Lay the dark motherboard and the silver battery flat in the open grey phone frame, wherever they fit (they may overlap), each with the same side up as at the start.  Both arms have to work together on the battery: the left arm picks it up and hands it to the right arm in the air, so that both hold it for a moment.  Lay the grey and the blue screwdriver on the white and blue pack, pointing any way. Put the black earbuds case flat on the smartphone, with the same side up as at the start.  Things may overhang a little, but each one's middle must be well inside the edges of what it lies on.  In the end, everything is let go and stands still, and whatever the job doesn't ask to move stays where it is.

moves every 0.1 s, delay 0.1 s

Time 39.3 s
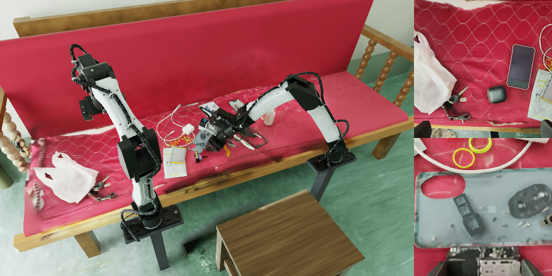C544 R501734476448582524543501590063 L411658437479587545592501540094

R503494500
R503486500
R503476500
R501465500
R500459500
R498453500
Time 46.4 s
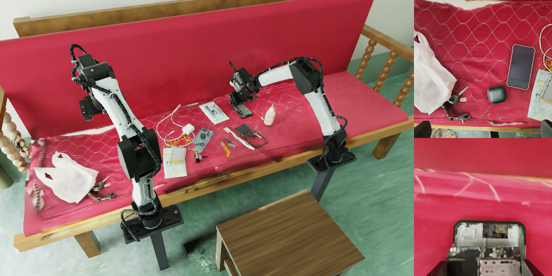C544 R537731554474583550588500547063 L411658437479587545592501540094

R504505504
R504505504
R504505504
R503504503
R502502503
R500499502
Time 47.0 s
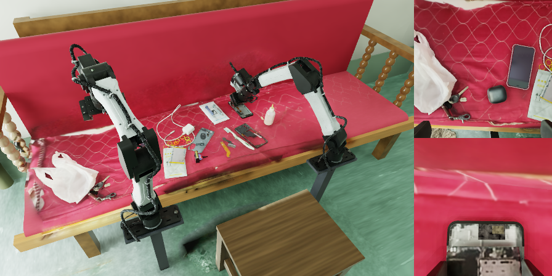C544 R538733555475583549589500545063 L411658437479587545592501540094

R500498502
R499497501
R499498501
R499498501
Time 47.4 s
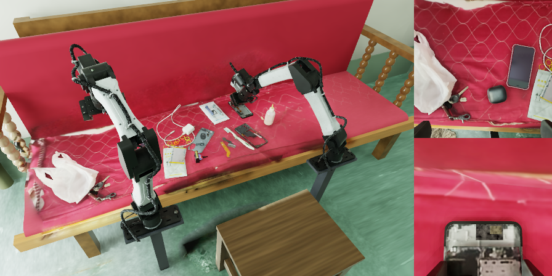C544 R538733555476583550590500544063 L411658437479587545592501540094

R499498501
R499498501
R499498501
R499498501
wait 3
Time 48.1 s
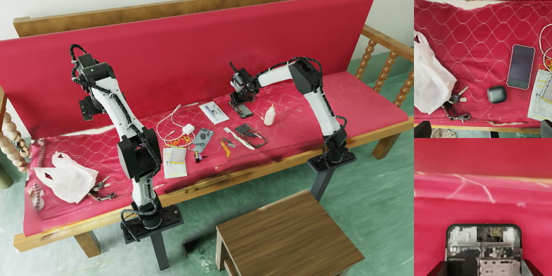C544 R538732556475583550590500544063 L411658437479587545592501540094

hold
R500500499500500500515 L502512500499505499488
R500501499500500500515 L504523499497511499488
R500496499500500500513 L507535499496518498494
R500491499 L507536500497524499500
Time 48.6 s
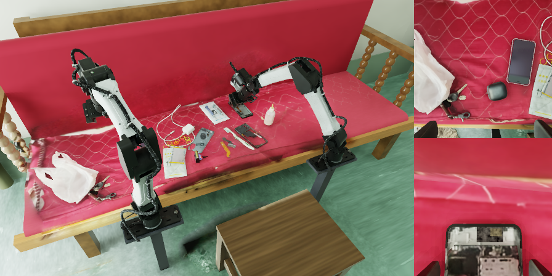C544 R538732556475583550590500544076 L412663437483589542594501535083

R500487499 L508533502498527500500
R501483499 L509532503499529501500
R502472498 L509532503499530501500
R503460497 L509533502499531501500
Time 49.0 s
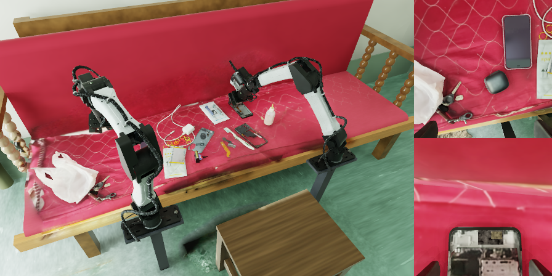C544 R537731556475583551590500544077 L414676436495593537599500512083

R503448497 L508533503498530501500
R503438496 L508535503497530500500
R504446495 L506526503498522500500
R505446494 L507529502498523500500
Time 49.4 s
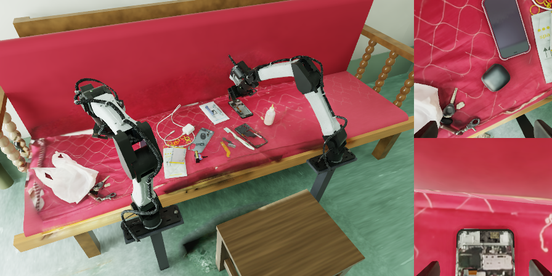C544 R536722557475583550590500544077 L416686435504594533599501486083

R507449492 L508532502497525500500
R507460492 L510540501495528500500
R507468493 L510544501494529500500
R507477492 L511544501495530501500
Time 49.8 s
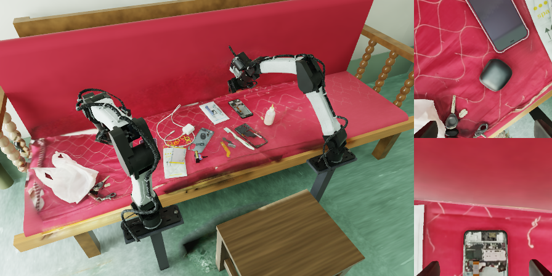C544 R536712557475583550590500544077 L417696435510596527594501465083

R506480493 L511543500495530502500
R505478494 L507531500497522502500
R504478495 L506528499497521502500
R503479496 L504526498497519502500
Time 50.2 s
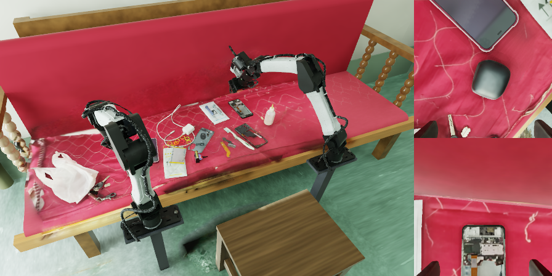C544 R537712556477584549590499544077 L419707436514597521582500443083

R502485498 L506529497495519502500
R501494498 L507524495495515501500
R500503499 L506520496496513501500
R500506499 L505518495496512501500
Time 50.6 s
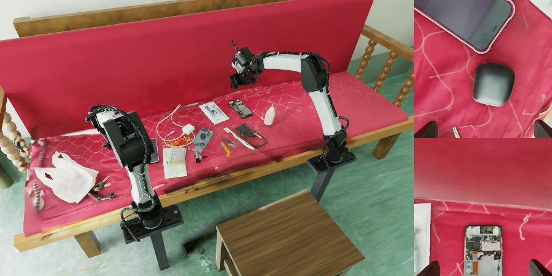C544 R538705556475582551590500544077 L420713436514598517573502431083

R500505500 L506518494495511500500
R499505500 L507518493495511500500
R499505500 L507517493495510500500
R499505500 L507517493495510500500
